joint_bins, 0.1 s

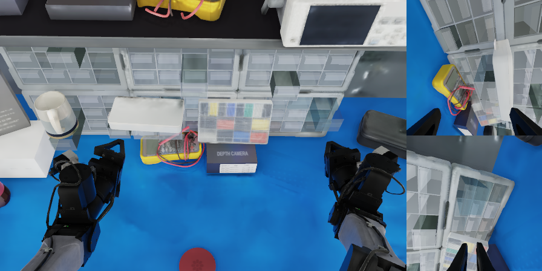R joints -26 67 24 26 -25 68, 350 -314 168, 96 1 -27, -26 -24 -94, 13. L joints -2 55 14 26 9 -77, 326 200 154, 95 -18 -27, 22 -24 94, 84. Camera -141 -2 820, 63 0 -78, 1 -100 1

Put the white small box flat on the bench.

130 144 128 146 131 137 24 124 144 127 164 123 125 223
